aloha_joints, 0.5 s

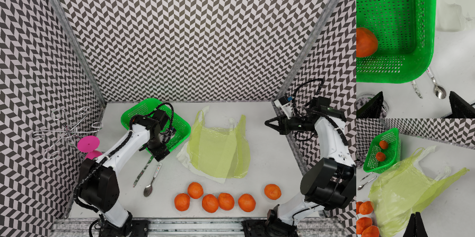R joints -23 95 90 -69 -54 -46, 366 -316 260, 47 67 -58, 60 -72 -35, 0. L joints -26 94 80 -69 -4 23, 295 178 150, 13 0 -99, -74 -66 -10, 89. Camera -120 67 903, 63 1 -78, 0 -100 -1
[-0.448, 1.635, 1.403, -1.204, -0.068, 0.400, 0.94, -0.406, 1.654, 1.569, -1.203, -0.943, -0.800, 0.00]

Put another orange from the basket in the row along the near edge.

[-0.191, 2.071, 1.993, -1.354, -0.116, 0.421, 0.95, -0.406, 1.654, 1.569, -1.203, -0.943, -0.800, 0.00]
